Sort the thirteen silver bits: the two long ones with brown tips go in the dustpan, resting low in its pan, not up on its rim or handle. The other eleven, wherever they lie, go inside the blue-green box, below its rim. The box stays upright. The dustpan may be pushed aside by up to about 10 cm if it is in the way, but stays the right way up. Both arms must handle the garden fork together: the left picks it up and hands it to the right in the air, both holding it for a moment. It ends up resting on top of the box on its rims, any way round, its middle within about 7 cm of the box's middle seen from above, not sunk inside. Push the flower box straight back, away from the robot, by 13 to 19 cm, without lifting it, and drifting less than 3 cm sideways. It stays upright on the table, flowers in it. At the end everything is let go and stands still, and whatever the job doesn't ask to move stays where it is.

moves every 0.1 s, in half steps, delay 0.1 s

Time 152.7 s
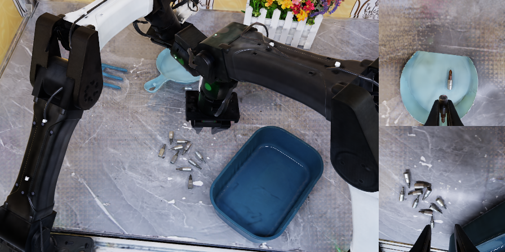C559 R505661342491600498600509503029 L492665407527593525584490446009

R472504396485506493500 L502528520499516492491
R473506406487506495500 L503532512497514494491
R478512414489506495500 L505530508499510494491
R496512436489508493500 L507516505501508492491
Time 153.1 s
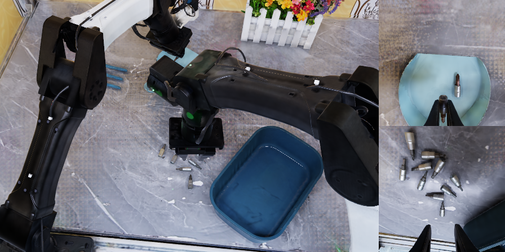C559 R497665329493600493600507503029 L491671409527594522581490443009

R510522453489508491500 L509512505501508492491
R517528466489506489500 L509512505501506492491
R521538468487504485500 L507516507501506492491
R525542468486504483500 L507518505501506492491
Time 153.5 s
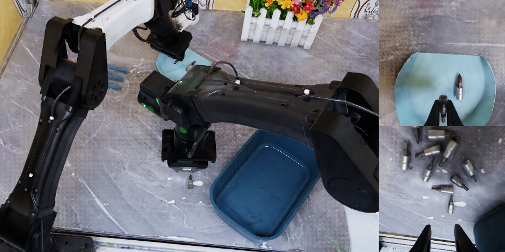C559 R495668325492599493600508501029 L491673409527594521581490442009

R525538468486502483500 L507516505501506492491
R527536465486502483500 L506516503499506492491
R527532467487500485500 L507514505501504492491
R529532467487500485500 L507514505501504492491
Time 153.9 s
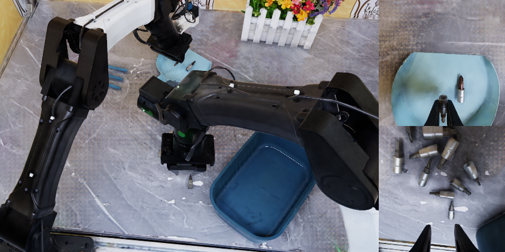C559 R494671324493599492600507500029 L491675409527594520580489442009

R531534467484500483500 L507514505501504492491
R531534465484500483500 L507512505501504492491
R531534467486500483500 L507514505501504492491
R531528467486500483500 L506514503499504492491
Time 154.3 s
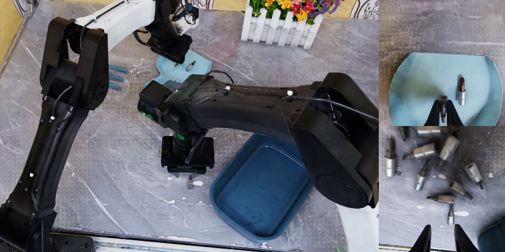C559 R495674324494599491600506500029 L491676409527594520580489442009

R529522467487500485500 L506512503499504492491
R529518467487500485500 L507510505499504492491
R527516467487500485500 L507504505501504492491
R529516467487500485500 L507500505501504492491
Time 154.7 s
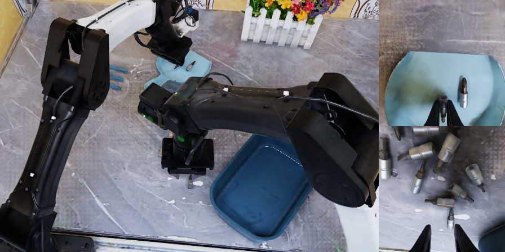C559 R495676324495599491600505500029 L491678408527594519580489442009

R529514467487500485500 L507498507503504492491
R529512469489500487500 L503500506501504494491
R524508476491500489500
R515504485493500493500
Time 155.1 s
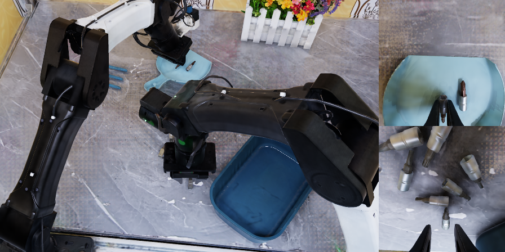C559 R497677322499599487600501500029 L492678409530593519579487440009

R507498493
R502498498
hold
R496498504
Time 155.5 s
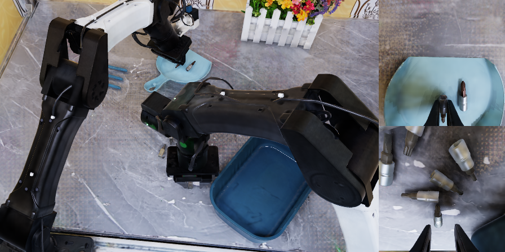C559 R499678320502599485600498500029 L492678410531593519579486440009

R496498504
R496498504
R496498504
R496498504
R496498504
R496498504
R496498504
R490508503
R486520503
R486522503
R490518503
R490506501502500502471 L500500498500498502514
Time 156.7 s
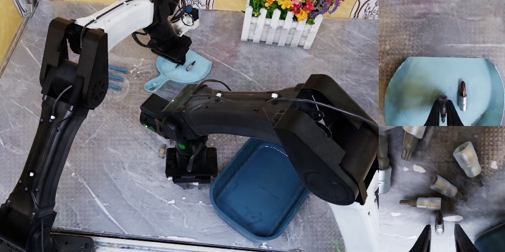C559 R498680320503599484600497500029 L492678410531593519579486440009

R492502501502500504471 L500500498500498502512
R492500501502500502488 L498500500500498502510
R494500501502500502490 L496500500
R494500501502500502490
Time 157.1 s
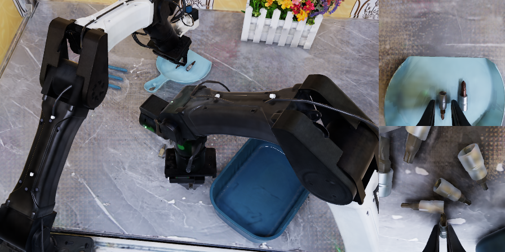C559 R498681320502599484600498500010 L492678410531593519579486440021

R496500500502500502490
R494480503502500504490 L500460504506500497500
R494460505505500506490 L503422510512500495500
R492442505505500508490 L505386512515500493500
